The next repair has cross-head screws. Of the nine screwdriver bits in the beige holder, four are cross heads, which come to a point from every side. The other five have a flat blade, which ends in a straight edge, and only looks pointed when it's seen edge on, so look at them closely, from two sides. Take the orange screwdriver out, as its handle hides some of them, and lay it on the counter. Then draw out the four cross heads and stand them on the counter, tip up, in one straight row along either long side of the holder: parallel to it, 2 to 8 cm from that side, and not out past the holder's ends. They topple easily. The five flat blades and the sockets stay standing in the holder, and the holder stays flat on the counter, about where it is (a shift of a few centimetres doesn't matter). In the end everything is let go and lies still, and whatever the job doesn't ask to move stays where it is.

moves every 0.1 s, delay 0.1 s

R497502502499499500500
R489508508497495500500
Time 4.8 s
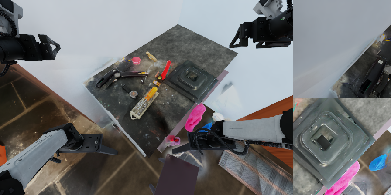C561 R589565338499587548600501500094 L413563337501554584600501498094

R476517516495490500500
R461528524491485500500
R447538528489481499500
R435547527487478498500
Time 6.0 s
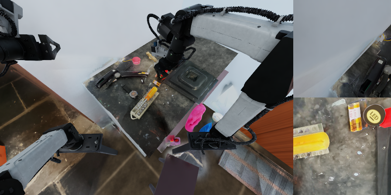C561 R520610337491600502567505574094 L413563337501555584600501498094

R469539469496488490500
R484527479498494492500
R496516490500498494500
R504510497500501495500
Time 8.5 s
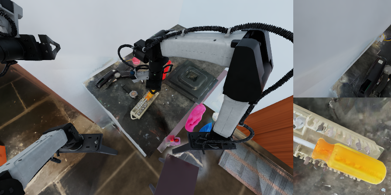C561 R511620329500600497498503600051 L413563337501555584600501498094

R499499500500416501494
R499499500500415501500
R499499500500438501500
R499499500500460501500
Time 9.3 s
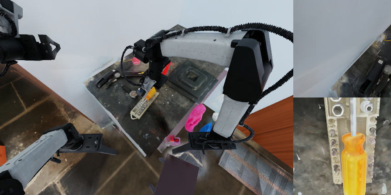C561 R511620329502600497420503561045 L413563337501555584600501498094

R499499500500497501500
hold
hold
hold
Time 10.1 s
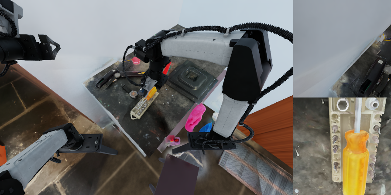C561 R514623332503600496419504558045 L413563337501555584600501498094

R500524518
R499522513
R499519510
R499517508
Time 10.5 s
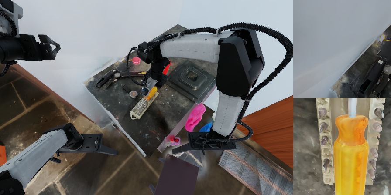C561 R514629336502600497418503558045 L413564337501555584600501498094

R500515506
R500514504
R500514504
R501515503
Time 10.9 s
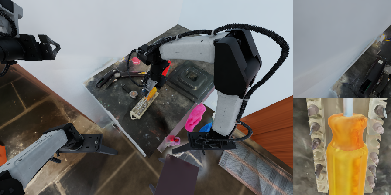C561 R514632337501600497418503557045 L413564337501555584600501498094

R501515503
R501512503
R501509503
R501506503
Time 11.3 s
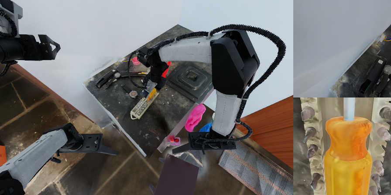C561 R513634337501600497418502557045 L413564337501555584600501498094

R502506503
R502505502
R502505502
R502505502
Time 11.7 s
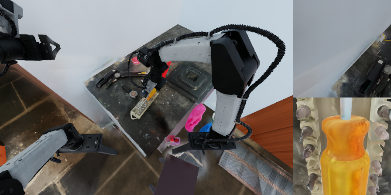C561 R514635337501600498418502558045 L413564337501555584600501498094

R501503501
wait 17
R500500499
R500499499
R500499499500500500494
R500499499500500500494
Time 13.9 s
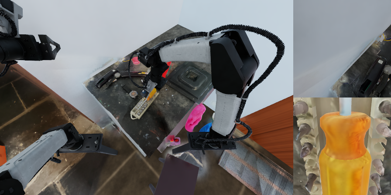C561 R514635338500600498419501558043 L413564337501555584600501498094

R501499499500500499488
R501499498500500499488
R501499498500500499488
R501498498500500499488
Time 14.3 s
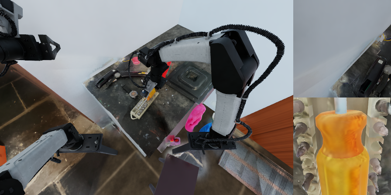C561 R514635338500600498419501558032 L413564337501555584600501498094

R501498498500500499494
R501498498500500499494
R501491498500500499494
R501484498500500499504
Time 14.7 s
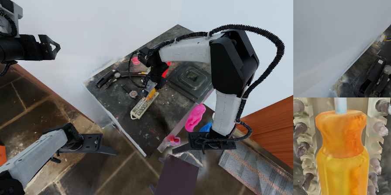C561 R514635338500600498419501558031 L413564337501555584600501498094

R501470498
R501456498
R513456493
R526462486
R539468478
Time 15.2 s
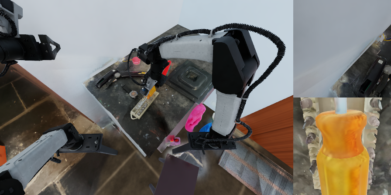C561 R516631337502600496419504559031 L413564337501555584600501498094

R543469476
R541472478503497502500
R536477481503497502500
R523478489504496503500
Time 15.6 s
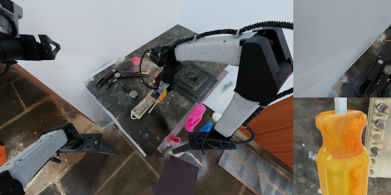C561 R531628329504600493421508560031 L413564337501555584600501498094

R517480493505496504500
R514482494506496504500
R515484494506497504500
R511483496506497504500
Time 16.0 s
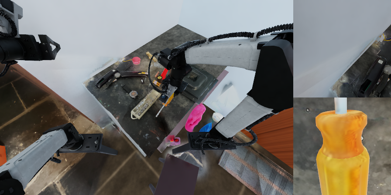C561 R538629324505600492420509560031 L413564337501555584600501498094

R507482499507497504500
R505483500507497504500
R505483501507497504500
R505483501506497504500
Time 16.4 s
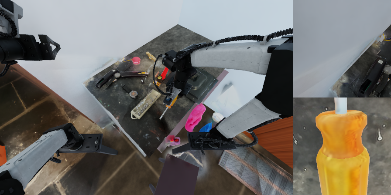C561 R541629323504600492420508559031 L413564337501555584600501498094

R505483502506497504500
R505483501506497504500
R502483502506498504500
R499483503506498504500
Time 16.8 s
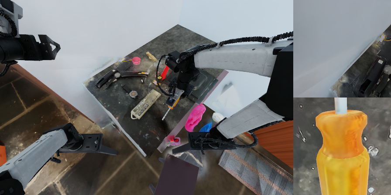C561 R544629322504600492420508559031 L413564337501555584600501498094

R497482504506498504500
R497483503506497504500
R497483503506497504500
R497483503506498504500
R497484503505498503500
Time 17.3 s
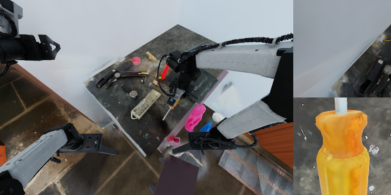C561 R543628322502600495419505559031 L413564337501555584600501498094

R498490502503499502500
R499495501
R499496500
R499497500
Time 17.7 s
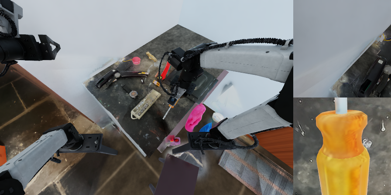C561 R543626323501600497419502558031 L413564337501555584600501498094

R499497500
R499497500
R499497501
R500498500
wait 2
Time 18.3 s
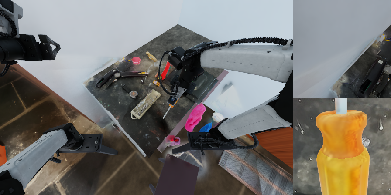C561 R543625323500600498419502558031 L413564337501555584600501498094

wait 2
R500509500
R500518500
R500526500
R500531500
R499531502
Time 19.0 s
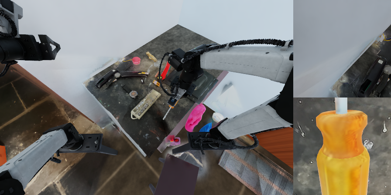C561 R543628322500600498419502558031 L413564337501555584600501498094

R498529503
R498526503
R499523502
R499522501
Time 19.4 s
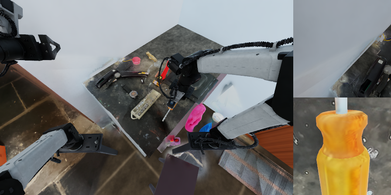C561 R543633323500600498419501558031 L413564337501555584600501498094

R500522500
R500522500
R500522500
R500519500
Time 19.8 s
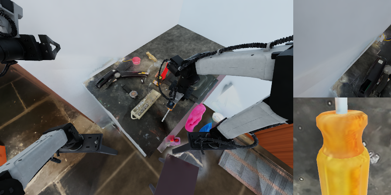C561 R543635323500600499419501558031 L413564337501555584600501498094

R501516499
R501514499
R502514498
R502514497
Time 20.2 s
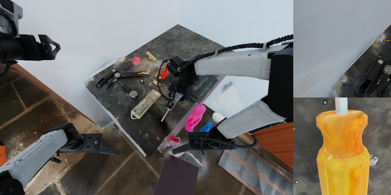C561 R543636323499600499419500558031 L413564337501555584600501498094

R502513497
R501511497
R500506500
R500502501
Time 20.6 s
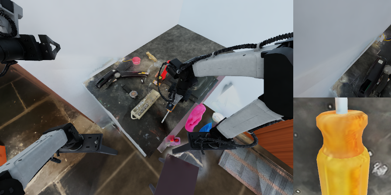C561 R543639323501600498419502558031 L413564337501555584600501498094

hold
hold
hold
hold
R500500499500500499516
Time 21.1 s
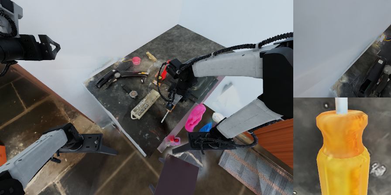C561 R543639323500600498419501558031 L413564337501555584600501498094

R500500499500500499516
R501500499500500499511
hold
hold
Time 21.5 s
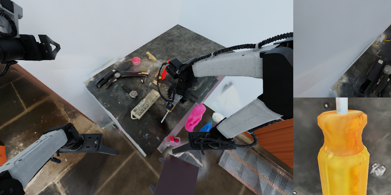C561 R543639323500600498419501558046 L413564337501555584600501498094

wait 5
R500487499
R500473499
R490455503
R479440510
R467450514502500502494
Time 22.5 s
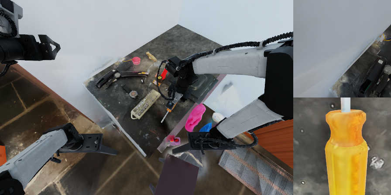C561 R540631324501600497418503558046 L413564337501555584600501498094

R465469512500501501494
R465489508497501499492
R475499505496502498495
R472497509498502499490
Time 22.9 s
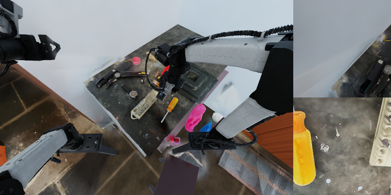C561 R528625329501600498418502557037 L413564337501555584600501498094

R468493513499502500492
R459493517
R469495512
R473501509500502500494
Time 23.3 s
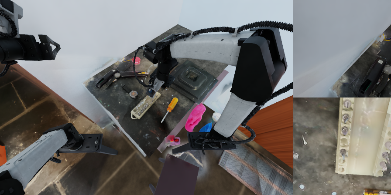C561 R517625334501600498418501557029 L413564337501555584600501498094

R476504508499502500494
R474506510
R475506510
R481503508
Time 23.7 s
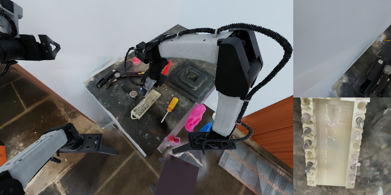C561 R510628336502600498418503558024 L413564337501555584600501498094

R488503505
R493505503
R496507502
R496509502
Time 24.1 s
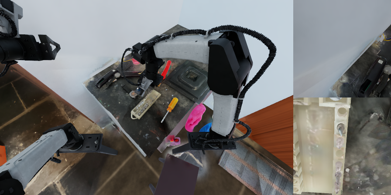C561 R508629337502600497419503558024 L413564337501555584600501498094

R496511502
R496513502
R495514503
R495511503
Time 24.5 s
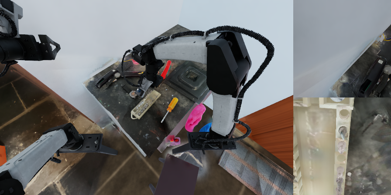C561 R509632337502600497419504558024 L413564337501555584600501498094

R494507504
R495504503
R495504503
R495504503
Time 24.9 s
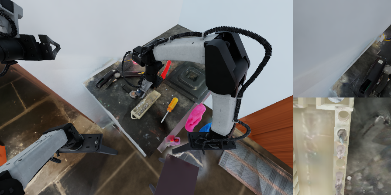C561 R508633337502600497419504558024 L413564337501555584600501498094

R495504503
R496503502
R497502501
R498500501
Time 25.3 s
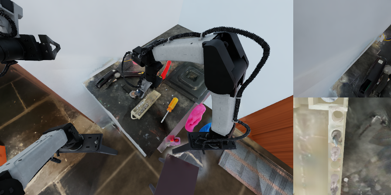C561 R508634338502600498419503558024 L413564337501555584600501498094

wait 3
R499486500
R499473500
R500476492500504500500
R502481485500507500500
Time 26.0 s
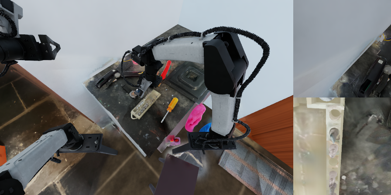C561 R507631338501600498419501559024 L413564337501555584600501498094

R505488482499507499500
R507492486500505500500
R505491494501504501500
R504492498502503502500
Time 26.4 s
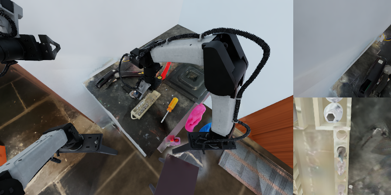C561 R508634333504600495422506563024 L413564337501555584600501498094

R501492501503502503500
R500493501503501503500
R500494502503500503500
R499494502503500503500
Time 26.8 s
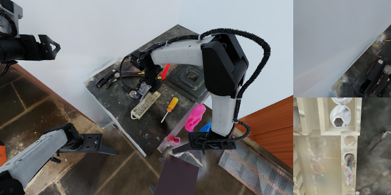C561 R508635333504600496423506564024 L413564337501555584600501498094

R500492502502500503500
R500491502502500503500
R500490501502500502500
R501489501
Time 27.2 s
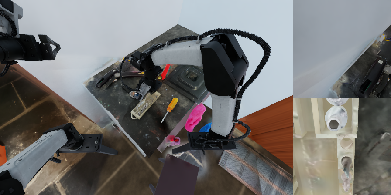C561 R508636333503600496423505564024 L413564337501555584600501498094

R501489501
R501489500
R501489500
R501490500
R501493500
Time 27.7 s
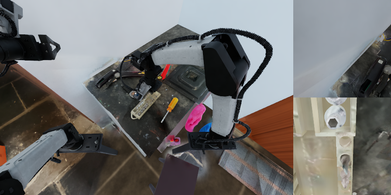C561 R507634334502600498423503564024 L413564337501555584600501498094

R502497500
R503500499
R503501499
R502501499
R502501499
R502501499
R502501499
hold
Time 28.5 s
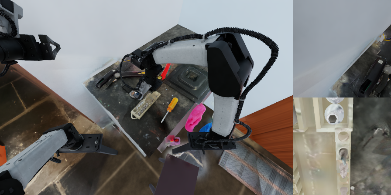C561 R508633334501600498423502564024 L413564337501555584600501498094

hold
hold
R501489500
R500477500
R503480506
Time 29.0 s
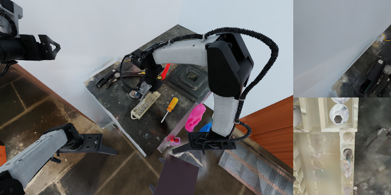C561 R509633332503600496423505564024 L413564337501555584600501498094

R503483513
R503490513502499502500
R502497511
R499500509502499502500
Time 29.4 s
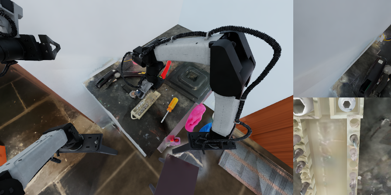C561 R510631334503600496423505564024 L413564337501555584600501498094

R497503507502499502500
R497506506502499502500
R497509506502499502500
R496510507502499503500
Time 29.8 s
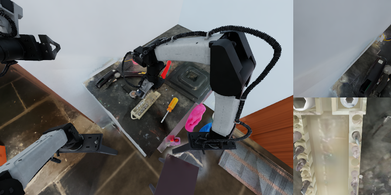C561 R511632334504600495423506563024 L413564337501555584600501498094

R495508508503500503500
R494506509503500503500
R494506509502500503500
R495506508502500503500
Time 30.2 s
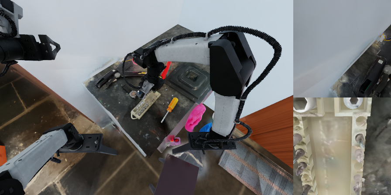C561 R511632334503600496423505563024 L413564337501555584600501498094

R495505508502500503500
R495506508502500502500
R495505508502500502500
R496505507
R496505507
R496494507
R496483506
R496485507
R496488508
R499496503
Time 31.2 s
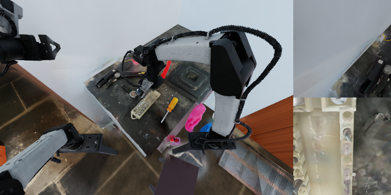C561 R509630336501600498423502564024 L413564337501555584600501498094

R500501501
R499504501
R499507501
R500509500
R501512499
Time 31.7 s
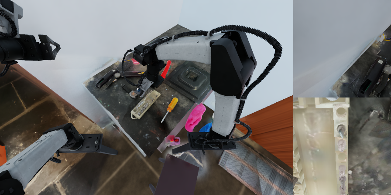C561 R509631337500600499423500564024 L413564337501555584600501498094

R502511498
R501509499
R501507499
R501507498
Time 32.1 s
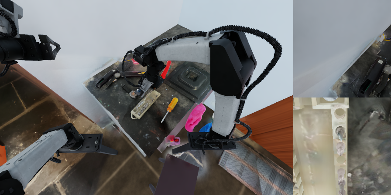C561 R509632337500600500423500564024 L413564337501555584600501498094

R502507498
R502507498
R502506498
R501504498
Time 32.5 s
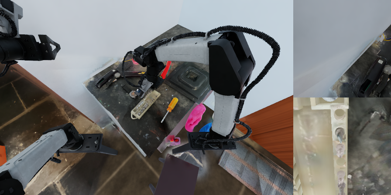C561 R509633337501600498423501564024 L413564337501555584600501498094

hold
hold
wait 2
R501499499500500500495
R500499499500500500495
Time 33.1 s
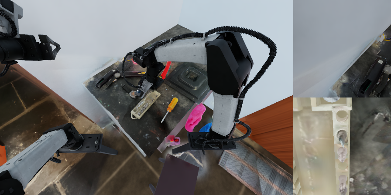C561 R509634337501600498423502564022 L413564337501555584600501498094

R501499499500500500495
R501499499500500500495
R501499499500500500495
R501499499500500500495
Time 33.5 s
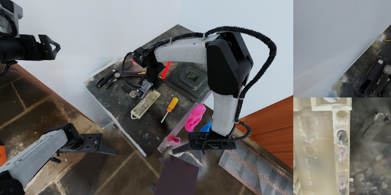C561 R509634337501600498423502564015 L413564337501555584600501498094

R501499500500500500495
R501499500500500500495
R500499499500499500495
R501499499500500500495
